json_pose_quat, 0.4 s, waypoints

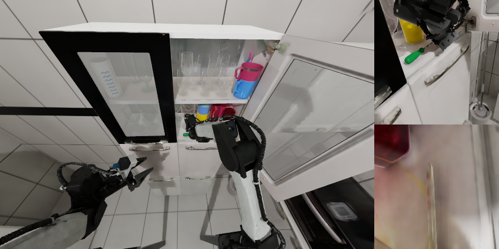R 505 -220 14, 46 -63 -62, -78 5 -63, 4. L 274 113 132, 56 -81 -17, -83 -55 -11, 51. Camera 54 -21 582, 69 -9 -72, -11 -99 2
{"right": {"position": [0.505, -0.220, 0.014], "rotation": [0.002, 0.534, -0.724, 0.436], "gripper": 0.004}, "left": {"position": [0.274, 0.113, 0.132], "rotation": [0.267, 0.657, -0.391, 0.586], "gripper": 0.051}}

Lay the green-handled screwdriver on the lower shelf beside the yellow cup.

{"right": {"position": [0.501, -0.220, 0.024], "rotation": [0.003, 0.537, -0.722, 0.437], "gripper": 0.015}, "left": {"rotation": [0.267, 0.658, -0.391, 0.586], "gripper": 0.052}}
